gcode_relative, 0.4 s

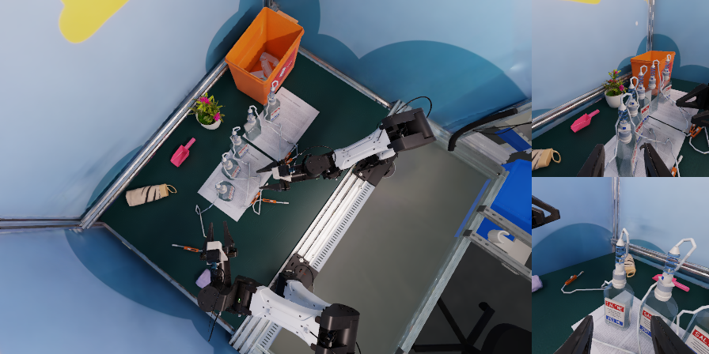R 299 75 197, 69 72 -5, 73 -69 1, 48. L 308 271 267, 67 -74 -3, -74 -67 -5, 36. Camera 211 167 941, 11 -14 -98, -80 -60 0

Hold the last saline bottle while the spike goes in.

T2 G91 G1 X0.3 Y1.1 Z0.5 A0.0 B0.0 C0.0 S37.4
